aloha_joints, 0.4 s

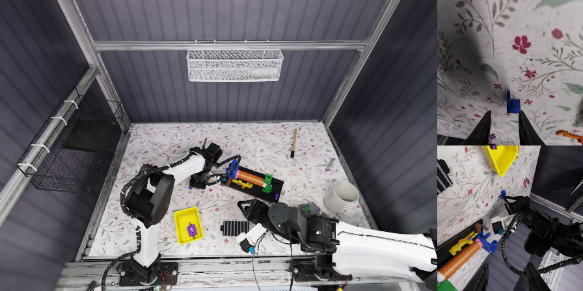R joints 70 52 34 -11 21 -100, 162 -31 192, 61 64 -47, 5 56 83, 44. L joints -32 112 80 -55 -17 65, 341 150 47, 19 23 -95, -98 13 -17, 32. Camera -123 62 872, 63 -1 -78, -2 -100 0
[-0.556, 1.952, 1.401, -0.964, -0.289, 1.130, 0.33, 1.219, 0.905, 0.586, -0.191, 0.372, -1.750, 0.47]

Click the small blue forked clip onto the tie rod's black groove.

[-0.546, 1.966, 1.350, -0.887, -0.296, 1.147, 0.34, 1.219, 0.905, 0.586, -0.191, 0.372, -1.750, 0.47]
